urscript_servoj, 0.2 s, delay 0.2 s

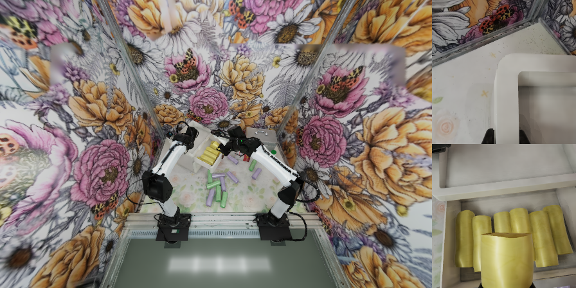R joints 40 100 105 -48 -11 -8, 344 30 312, 44 61 -66, 80 -60 -3, 25. L joints -17 98 97 -69 -44 -71, 388 309 263, 44 59 -68, 86 -50 12, 17. Camera -128 55 901, 65 -1 -76, -1 -100 1
servoj([0.7027, 1.7395, 1.8402, -0.8383, -0.1868, -0.1312]) # right
rq_move(188) # right
servoj([-0.2968, 1.7052, 1.6882, -1.2046, -0.7742, -1.2371]) # left
rq_move(208) # left

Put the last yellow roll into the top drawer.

servoj([0.7324, 1.9097, 1.9400, -0.7229, -0.2659, -0.1926]) # right
rq_move(226) # right
rq_move(247) # left
